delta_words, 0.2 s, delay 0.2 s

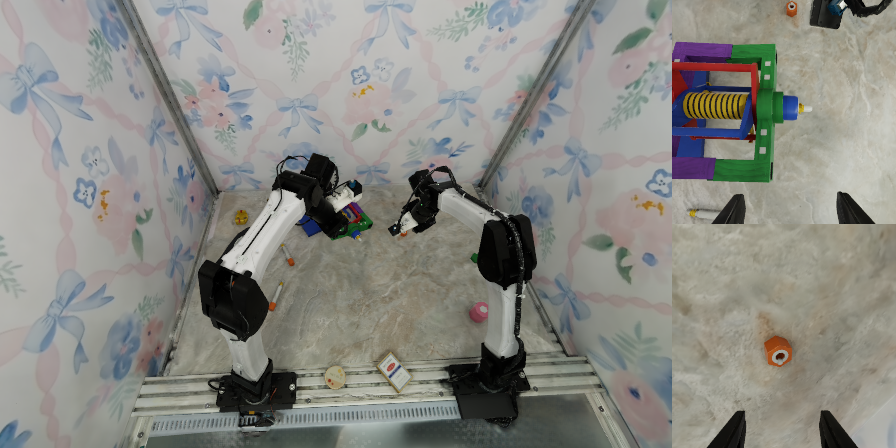R 272 774 616, -6 95 31, -53 -30 80, 43. L 10 610 483, 41 87 28, 56 0 -83, 54. Camera 859, 1 78 62, 100 -1 0

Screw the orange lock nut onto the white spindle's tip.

R left 2 down 4 near 5 tipnear 2 open 1 L right 0 tipaway 0
